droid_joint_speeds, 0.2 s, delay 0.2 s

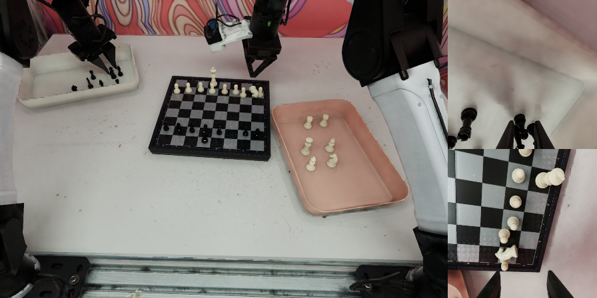R joints 28 141 137 -76 -5 -69, 450 -55 92, 11 15 -98, 99 10 13, 41. L joints 4 145 129 -64 10 -43, 533 312 26, 18 -16 -97, 70 -67 24, 17. Camera -141 -8 483, 66 2 -75, 3 -100 0

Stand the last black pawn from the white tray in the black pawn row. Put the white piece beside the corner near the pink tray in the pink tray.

[-0.01, -0.03, -0.07, 0.06, 0.00, -0.13, 0.54, 0.00, 0.00, 0.00, 0.00, 0.00, 0.00, 0.82]
